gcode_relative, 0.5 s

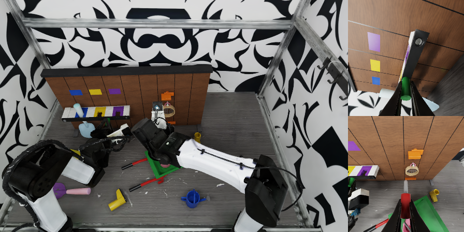R 339 -16 238, 86 3 -51, 4 -100 0, 16. L 413 211 156, 100 7 0, 1 -25 -97, 18. Camera -127 -58 870, 63 -2 -78, 0 -100 2

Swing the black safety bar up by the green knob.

T1 G91 G1 X0.0 Y0.0 Z0.0 A0.0 B0.0 C0.0 S2.0
T2 G91 G1 X-1.8 Y7.7 Z51.3 A-16.9 B-1.4 C-0.3 S17.4
